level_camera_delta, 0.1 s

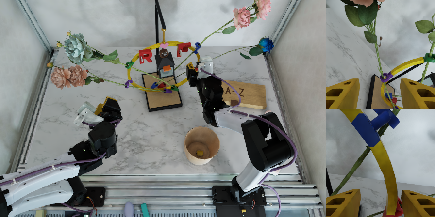R 142 726 625, -17 2 99, 98 -4 17, 42. L -199 707 431, -18 8 98, 68 -71 18, 40. Camera 950, 1 87 50, 100 -1 0

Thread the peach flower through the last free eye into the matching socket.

R507505447500500489501 L497504487499508502501
